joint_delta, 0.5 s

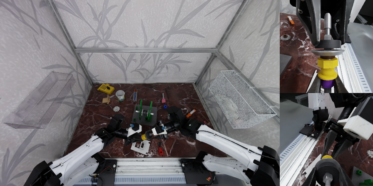R joints 42 69 43 -17 -53 -49, 133 -3 205, -20 89 -40, 93 30 20, 39. L joints -33 59 25 -7 56 24, 128 50 158, -12 -92 -38, -98 4 19, 22. Camera -51 61 800, 64 -1 -77, -1 -100 0

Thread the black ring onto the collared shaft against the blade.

R513515502507512495489 L498501498501500500489
